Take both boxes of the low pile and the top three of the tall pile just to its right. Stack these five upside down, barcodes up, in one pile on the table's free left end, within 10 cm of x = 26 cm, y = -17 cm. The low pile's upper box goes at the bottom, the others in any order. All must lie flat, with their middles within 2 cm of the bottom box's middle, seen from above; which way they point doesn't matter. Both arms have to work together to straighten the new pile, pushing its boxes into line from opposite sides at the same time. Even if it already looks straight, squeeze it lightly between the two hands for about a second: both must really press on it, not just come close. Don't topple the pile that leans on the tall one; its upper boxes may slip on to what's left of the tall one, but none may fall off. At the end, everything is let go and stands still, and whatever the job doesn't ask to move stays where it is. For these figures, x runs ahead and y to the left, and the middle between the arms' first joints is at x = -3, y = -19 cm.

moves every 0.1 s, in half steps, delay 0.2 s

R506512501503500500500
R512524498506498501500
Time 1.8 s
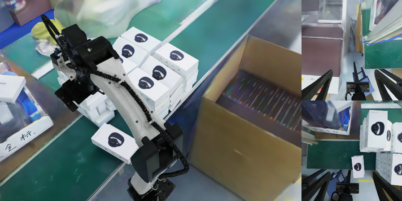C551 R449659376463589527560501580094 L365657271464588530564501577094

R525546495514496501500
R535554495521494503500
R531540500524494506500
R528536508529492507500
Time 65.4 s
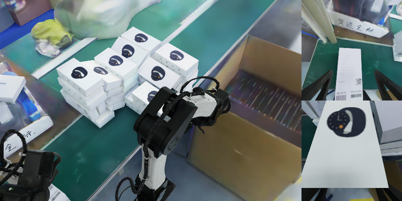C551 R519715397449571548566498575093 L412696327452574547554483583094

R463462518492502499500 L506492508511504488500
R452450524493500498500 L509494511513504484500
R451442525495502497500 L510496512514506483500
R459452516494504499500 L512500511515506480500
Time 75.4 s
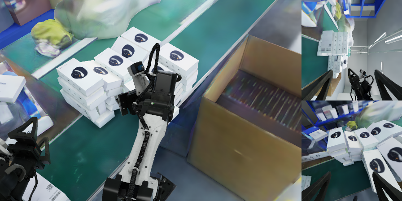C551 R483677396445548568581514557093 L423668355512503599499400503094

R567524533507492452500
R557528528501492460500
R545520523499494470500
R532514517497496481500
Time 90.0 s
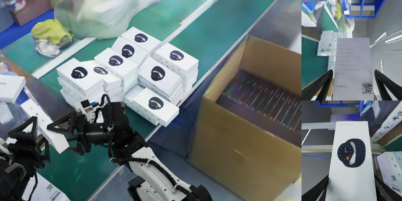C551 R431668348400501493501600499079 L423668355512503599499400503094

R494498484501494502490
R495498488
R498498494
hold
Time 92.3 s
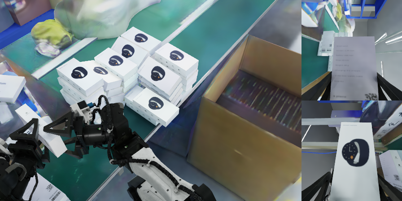C551 R431667346400499491499600502093 L422668355511503599499400503079

R547514547517522486500 L487524441466496528490
R543514540523518481500 L485536447458496534490
R541516534529518479500 L482544453454494538490
R538520531529516476500 L480538460454494541490
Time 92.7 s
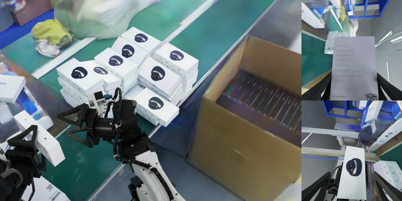C551 R439665357401500510501599513094 L423669348510513599506401513079

R539526528530516473500 L480526460455494543490
R540528529528514471500 L480520457458494543490
R541528531528514469500 L486520455458496543490
R542532532527514467500 L489522452455498543490
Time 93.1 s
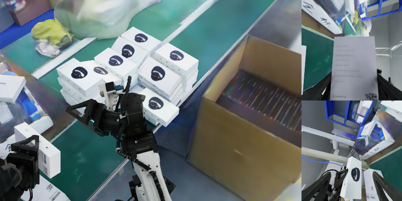C551 R446664364403506525514593533094 L419677344502538593521409536079

R544534531526512465500 L486524452454498541490
R546538530525512464500 L483526452454496541490
R546536530523512462500 L482534453452496542490
R548536530522510461500 L480546451448496543490
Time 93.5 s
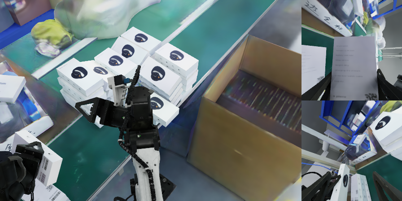C551 R453665372409514539533581548094 L418680339492555583535424554079

R552538532522512461500 L479552450445494543490
R555542532521510459500 L478552448444494542490
R556544529520510458500 L475548448445494543490
R557542528518506456500 L474544446446494542490
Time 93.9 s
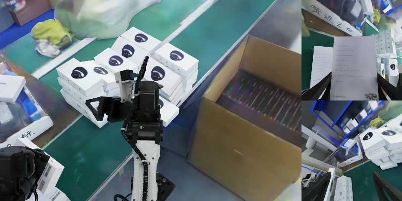C551 R461667379417522551552564557094 L417685335480569570546444569079

R559542527517506455500 L472544445446494542490
R560544525514504454500 L474540446451494538490
R560546523513502453500 L475536451454494533490
R565546522512500451500 L477532457462496526490
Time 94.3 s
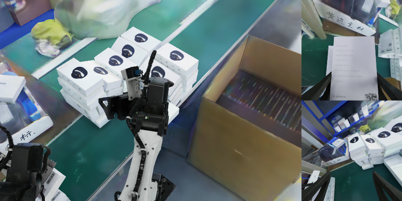C551 R471671386427532560568541560094 L416691332466577554552468579079

R566546520509498451500 L479526463468498521490
R568548519508496450500 L483524467474498516490
R569552518506494451500 L486522470475500513490
R572556515502490452500 L488522473476500512490
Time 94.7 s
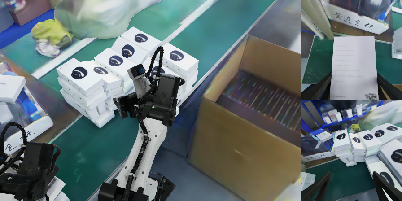C551 R482675392439543567578515561094 L415696329458580543553483583079

R574554514502488452500 L490524475478500511490
R548540504499490467500 L490516472481500511490
R545544501496488470500 L490516472479500509490
R551546502494486468500 L490518472479500509490
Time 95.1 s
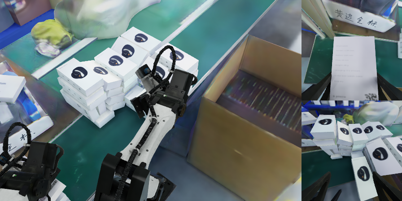C551 R494682398451554569578491562094 L414699329457581539553488584079

R547542500491490476500 L488518473479500509490
R541552497487488482500 L490518472479500509490
R530554493484488487500 L490516472479500509490
R532556494482490491500 L490516472479500509490
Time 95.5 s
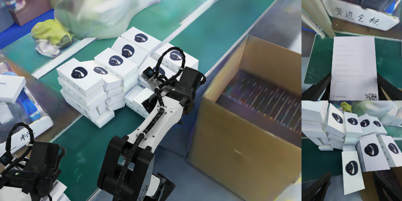C551 R503686402459560569572475565094 L414701329456582537553490584079

R521554491480492498500 L490516472479500509490
R513548487481494503500 L490512472482500510490
R506542485481496508500 L490510472482500510490
R503536485482498510500 L490510472481500508490
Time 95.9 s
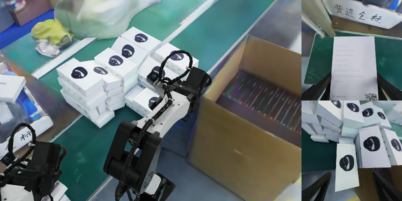C551 R509693404462566565566470569094 L414703329456583535553492584079

R501532486483498511500 L490512472481500508490
R497524484485500513500 L490510472482500507490
R496524485483500514500 L490512469482502507490
R494526484482500515500 L490512469482500507490
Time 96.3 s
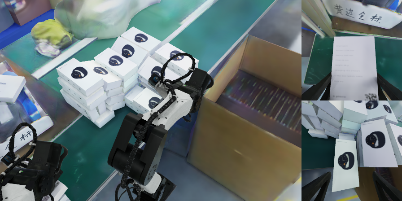C551 R511697404462569562564472571094 L414703330455582535553493584079

R492530484480502517500 L490514469481500508490
R492528481481502518500 L490514469481502508490
R489522481483502517500 L490514469481502508490
R488518479484502516500 L490514469482500507490
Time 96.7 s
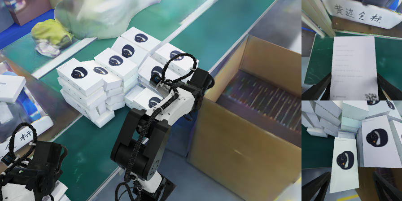C551 R511699405462570560564473572094 L414703330455582535553493584079

R488516479484502516500 L491514471482500507490
R488516479487502516500 L491514471482500507490
R488514479487502516500 L491512474484500506490
R489514481487502516500 L491512474484500506490
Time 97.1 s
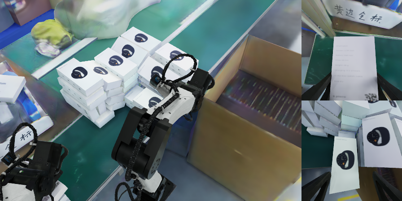C551 R512700405462571559564474572094 L414704330455582535553494584079

R486510483489500515500 L492510475485500504490
R486506486492500512500 L496510480488500502490
R488498492496498508500 L498508486492500499490
R492496496 L501506492
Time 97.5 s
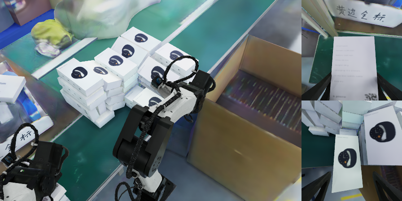C551 R512702403460572556566480573094 L413704328453582531554499584079

R496496501 L502506496
R500496503 L503504497
R501496502 L503504497
R503498503 L503504497
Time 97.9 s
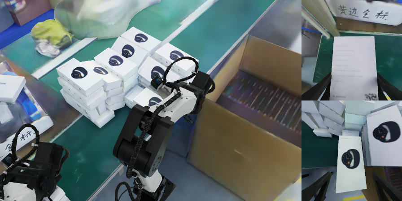C551 R510702402457572555566483573094 L413704327452582529554502584079

L503504497
L504504499
L504504499
L504504499
L504504499
L504502499
L504502499
L503502500
hold
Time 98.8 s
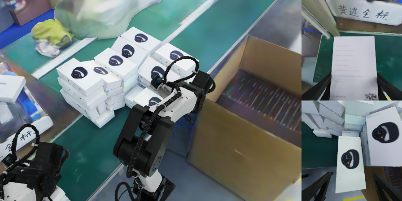C551 R510701402457571555566483573094 L413704326452583529554502584079

hold
L503502500
R503500503 L503502500502500499516
R504500505 L503502500502500499516
R504514505495500504500 L500500503501502502512
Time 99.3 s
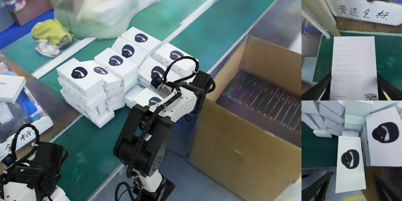C551 R510701402457571555566483573094 L413705326453583529554502584081

R501530502489500506500 L492492509505500506500
R499550498483500511500 L489486512509500508500
R497560497479500512500 L491482510509500508500
R496558495479500512500 L491474510511500507500
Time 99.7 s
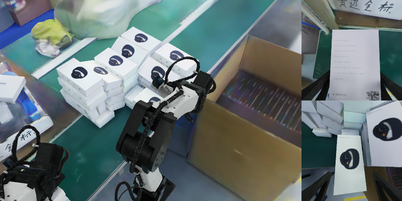C551 R511704403455572553566487574094 L415706325456586526554502584094

R495554494481500511500 L489464509514500507500
R497532497489500506500 L491448510521500506500
R499514498 L491430510525500505500
L491412510534500503500
